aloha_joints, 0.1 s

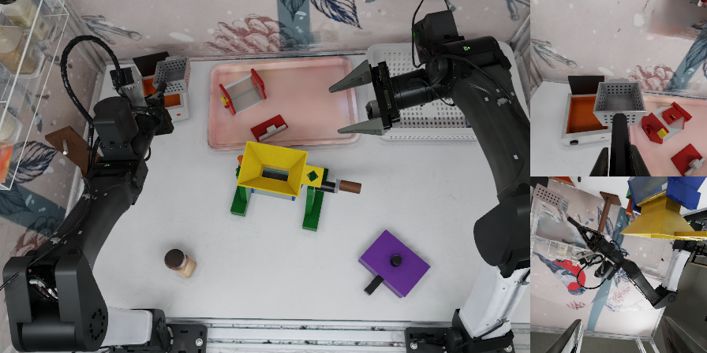R joints 12 114 114 -74 -73 87, 371 -69 316, -11 95 -28, -93 -20 -32, 70. L joints 2 87 54 12 4 -9, 472 305 222, 93 -4 -37, 3 -99 17, 17. Camera -11 7 905, 40 8 -91, 2 -100 -8
[0.038, 1.527, 0.946, 0.203, 0.064, -0.157, 0.18, 0.204, 1.991, 1.992, -1.287, -1.267, 1.520, 0.74]

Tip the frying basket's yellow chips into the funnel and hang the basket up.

[0.032, 1.614, 0.880, 0.457, -0.115, -0.098, 0.00, 0.204, 1.991, 1.992, -1.287, -1.267, 1.520, 0.74]
